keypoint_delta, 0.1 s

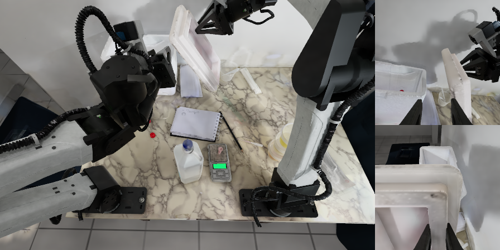R 31 305 507, -83 54 13, 12 -5 99, 18. L -70 288 376, 19 2 98, 93 -31 -18, 37. Camera 560, -1 86 52, 100 1 0

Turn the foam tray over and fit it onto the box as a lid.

R484492506481464508482467499 L500500500504498499496501501
